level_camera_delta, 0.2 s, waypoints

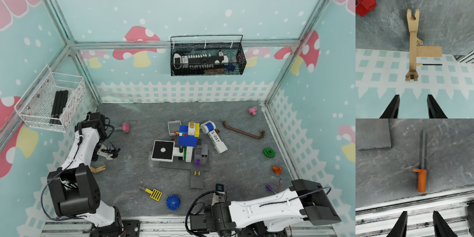R 158 827 173, 9 92 37, 98 -2 -17, 36. L -407 733 378, -57 82 -6, 11 0 -99, 41. Camera 892, 0 77 63, 100 0 0

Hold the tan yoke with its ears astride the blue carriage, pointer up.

R503498507505501499499 L502500501500500499501
